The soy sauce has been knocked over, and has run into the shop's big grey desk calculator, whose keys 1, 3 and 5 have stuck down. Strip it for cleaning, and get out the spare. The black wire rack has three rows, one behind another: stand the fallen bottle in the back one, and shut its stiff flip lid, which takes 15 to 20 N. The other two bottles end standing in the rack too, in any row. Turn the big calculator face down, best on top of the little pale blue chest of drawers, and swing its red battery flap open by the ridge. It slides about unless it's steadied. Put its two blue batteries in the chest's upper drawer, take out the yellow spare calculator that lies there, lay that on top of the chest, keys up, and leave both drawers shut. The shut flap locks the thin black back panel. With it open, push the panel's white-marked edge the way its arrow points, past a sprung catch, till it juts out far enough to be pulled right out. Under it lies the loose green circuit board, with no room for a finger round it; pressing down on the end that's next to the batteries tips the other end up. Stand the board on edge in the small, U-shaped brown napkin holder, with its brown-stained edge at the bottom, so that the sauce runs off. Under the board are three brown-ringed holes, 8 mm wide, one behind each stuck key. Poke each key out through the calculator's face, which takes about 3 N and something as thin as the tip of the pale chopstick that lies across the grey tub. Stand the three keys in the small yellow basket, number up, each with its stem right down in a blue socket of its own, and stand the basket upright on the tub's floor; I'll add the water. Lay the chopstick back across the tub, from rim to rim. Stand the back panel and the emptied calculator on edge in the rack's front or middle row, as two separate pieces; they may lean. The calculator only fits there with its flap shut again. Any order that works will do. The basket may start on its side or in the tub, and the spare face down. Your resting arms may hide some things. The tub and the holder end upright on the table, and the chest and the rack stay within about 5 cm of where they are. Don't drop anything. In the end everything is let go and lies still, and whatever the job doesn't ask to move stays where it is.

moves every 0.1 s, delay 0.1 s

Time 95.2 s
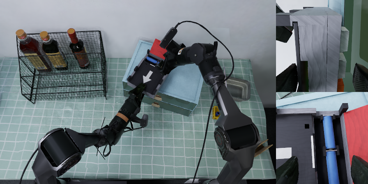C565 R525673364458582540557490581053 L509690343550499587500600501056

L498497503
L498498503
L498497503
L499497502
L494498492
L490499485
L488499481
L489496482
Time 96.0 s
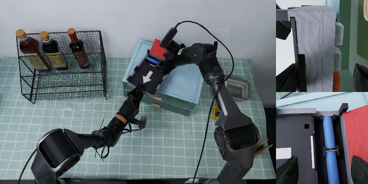C565 R525673364458582540557490581053 L507690341550500587499600500056

L493496487
L494486491499500500500
L494476494497499501500
L496480495497499501500
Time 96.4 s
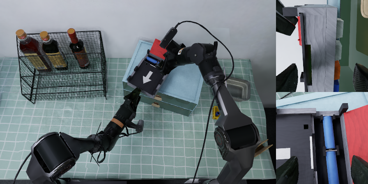C565 R525673364458582540557490581053 L504688337549500587500600500056

L498491497
L501498498
L501499498
L502498498
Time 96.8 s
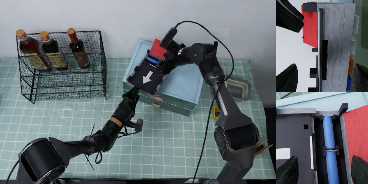C565 R525673364458582540557490581053 L503685336548503587499600498056

L502497498
L501498498
L500498499
hold
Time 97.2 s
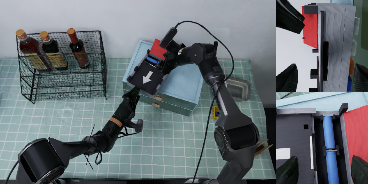C565 R525673364458582540557490581053 L503685336549503587499600498056

hold
hold
R501500500499500501460 L500500500500500500468
R501500500499500500460 L500500500500500500468
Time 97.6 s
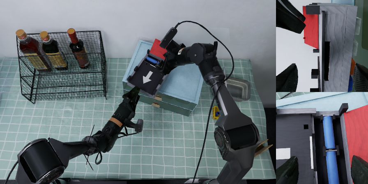C565 R525673364458582540557490581046 L503684336549503587499600498049

R500500500499500500461 L500500500500500500482
R500500500499500500481
hold
hold
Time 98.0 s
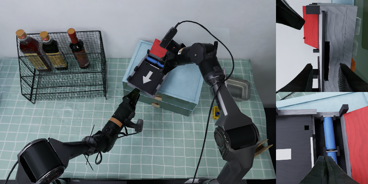C565 R525673364458582539557490581000 L503684336549503587499600498025

hold
R500502500
hold
hold
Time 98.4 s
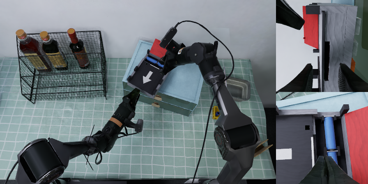C565 R524673364458582539557491582000 L503684336549503587499600498025

R503501505 L503500505
R505501509 L506500510
R508500512 L509499515
R510500513 L509501517
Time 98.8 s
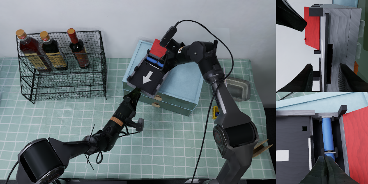C565 R525673366458582539557491582000 L505683337549502587500600498025

R510499513 L509503518
R510499513 L508504518
R509500512501499500500 L508504517
R508500511 L507504516
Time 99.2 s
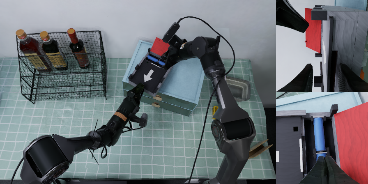C565 R527673370458582539558491581000 L508683342549502587500600498025

R507500509 L506504514
R505499506 L503505510
R504499503 L503504509
R503499501 L503504510
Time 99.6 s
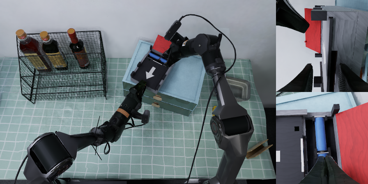C565 R529673373458582539558491581000 L510683344549502587500600498025

R502499501 L504504512
R502499501 L504504512
R502499501 L502504509
R502499500 L501504507
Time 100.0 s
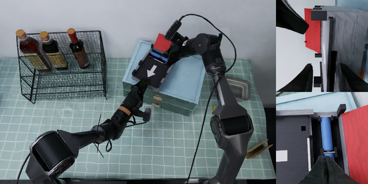C565 R529673373458582539557491581000 L511683347549502587500600498025

L500504505
L500505505
L500504505
L499504505
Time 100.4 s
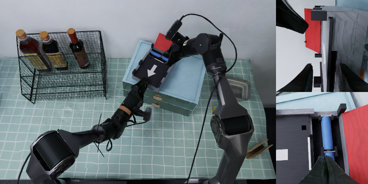C565 R529673373458582539557491582000 L511683347549502587500600498025

L499504503
L499503502
hold
hold
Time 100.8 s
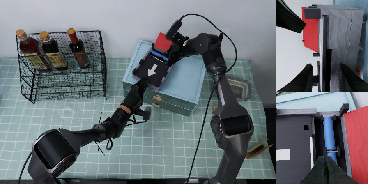C565 R529673373458582539557491582000 L511684348549503587499600497025

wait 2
R500513499
R500525499
R500527501
R500522503
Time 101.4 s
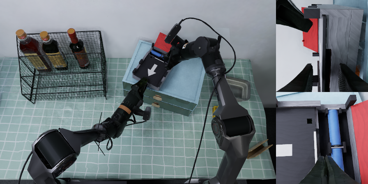C565 R530679372458583537557492582000 L511684348549503587499600497025

R500509504
R500501503
hold
hold
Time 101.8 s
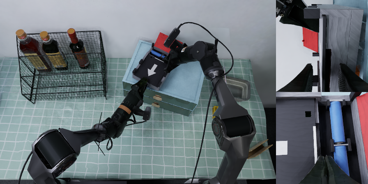C565 R530683372458582538557492582000 L511684348549503587499600497025

R498499499
R497499496
R495500494
R493500492
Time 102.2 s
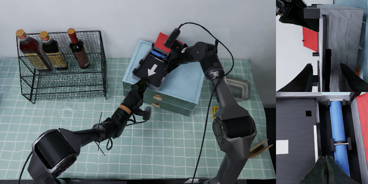C565 R530682372458582539557491581000 L511684348549503587499600497025

R492501491
R490501489
R487502484
R484503480
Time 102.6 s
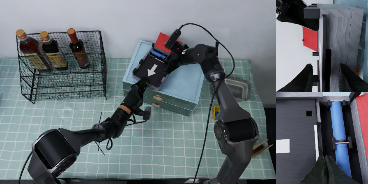C565 R529682370458581541558490580000 L511684348549503587499600497025

R484504479
R487504483
R492503488
R495501494
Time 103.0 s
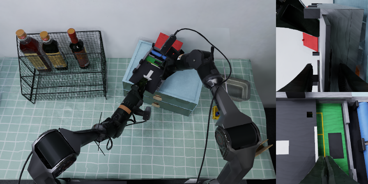C565 R525682364457582539557491582000 L511684348549503587499600497025

R498500498
R499504499499501498500
R500507499
R500509498498500498500
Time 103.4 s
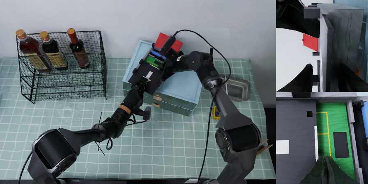C565 R525682363457582539557491581000 L511684348549503587499600497025

R500511498497499498500
R500513497497499497500
R500516497496499497500
R500515497496499497500
R500515497496499497500
R500515497496499498500
R500515497496499498500
R500515497496499497500
R500514497496499497500
R501513497496499498500
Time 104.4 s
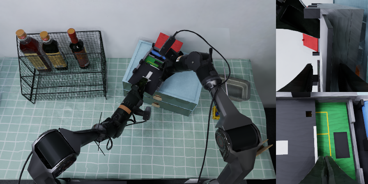C565 R524683363457582539558492581000 L511684348549503587499600497025

R501512497497499498500
R501511497497499498500
R502510497497499498500
R502510497497499498500 L500500500501500500476
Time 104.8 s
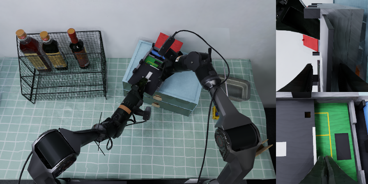C565 R524683363458582539558492581000 L511684348549503587499600497025

R502510497497499498500 L500500500501500500476
R502510497497500498500 L500499500500500500490
R501509497 L500502500
R501509497 L500502500
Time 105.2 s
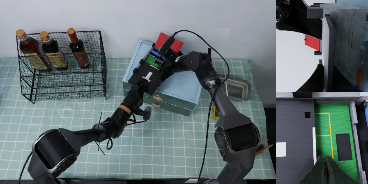C565 R524683363458582539558492581000 L511684348549502587499600498003

R502509497 L500502500
R502509497
R502509497
R501509497
R501509497
R502509497
R502509497
R502509497
R501509497
R501509497 L496502492
R502509497 L492502485
R502509497 L488502479
R503509498 L484503475
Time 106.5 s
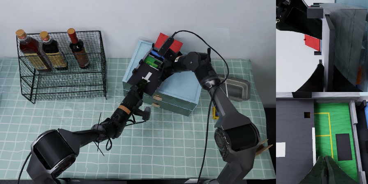C565 R523683362457583537557493582000 L510684347549503587499600498003

R506509501 L484503472
R507509502 L484502471
R507509502 L484502471
R508509503 L484503471
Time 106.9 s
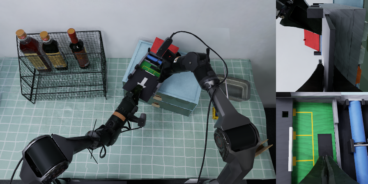C565 R522684361457583536556493582000 L505684339549503587499600498003

R508508503 L485502473
R511508507 L486502474
R513508509501503498500 L488502477
R516508513502504498500 L491502482
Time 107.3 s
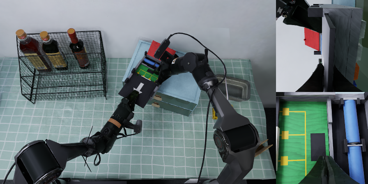C565 R520684358456584532554496584000 L502684334548503588499600498003

R517508515503504498500 L492502483
R519508516503505498500 L492501483
R519508517504505498500 L491501482
R521508519504506497500 L491501482
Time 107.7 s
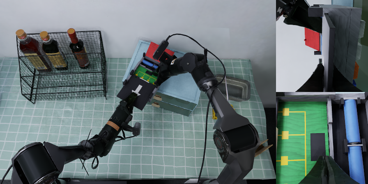C565 R518684356454584530552498585000 L500684332548502588499600498003

R522507521505506497500 L491501481
R524507522505506497500 L492501482
R525507524505507497500 L494501484
R526507525506507496500 L495501487
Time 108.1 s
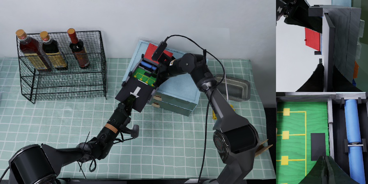C565 R517684355453584528551500586000 L499683330548502588499600498003

R527507526506507496500 L495501488
R527507526506507496500 L496501488
R527507526506507496500 L496501488
R527507526506507496500 L496501488
R527507526506507496500 L496501488
R527507526506507496500 L496501488
R523507523506506497500 L496501490
R520507520505505497500 L497501491502501500498
R520508520505505497500 L497501491
R518508518504505498500 L497500492502500499498
R515508516504504498500 L497501493
R514508514503504498500 L497502494503500500498
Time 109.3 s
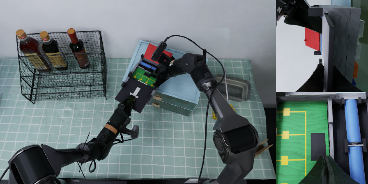C565 R517684355453584528551500586000 L499684330547502588499600498003

R513508513503504498500 L497501494
R513508514503504498500 L497501496503499500498
R513508514503504498500 L498501498504498500498
R513508514503504498500 L498501498504499500498
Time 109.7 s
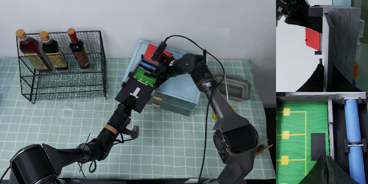C565 R517684355453584528551500586000 L499684330547501588499600499003

R513508513503504498500 L498501498503499500498
R513508513502503498500 L498501498
R513508513502503498500 L498501497
R513508513502503498500 L498501497
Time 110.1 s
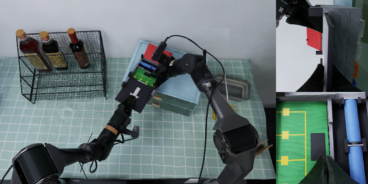C565 R517684355453584528551500586000 L499684330547500588500600500003

R513508513502503498500 L498501498
R513507513502504498500 L498501498
R513507513502504498500 L498501498
R513507513502504498500 L498501498
